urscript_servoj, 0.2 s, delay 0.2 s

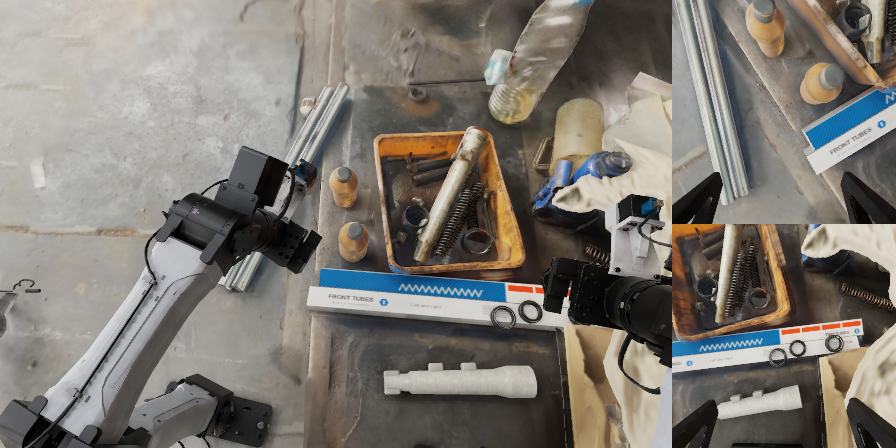R joints -12 76 97 -85 -6 -12, 270 -266 301, 46 1 -89, 3 -100 0, 95. L joints -12 75 72 -61 6 9, 298 152 194, 41 -18 -89, -38 -92 1, 89. Camera 49 16 820, 41 9 -91, 23 -97 0
servoj([-0.2024, 1.3276, 1.6998, -1.4756, -0.1016, -0.2098]) # right
rq_move(0) # right
servoj([-0.2088, 1.3149, 1.2557, -1.0596, 0.0987, 0.1636]) # left
rq_move(15) # left

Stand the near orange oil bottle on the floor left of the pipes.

servoj([-0.3671, 1.4748, 1.1481, -0.7569, 0.1184, 0.2037]) # left
rq_move(21) # left
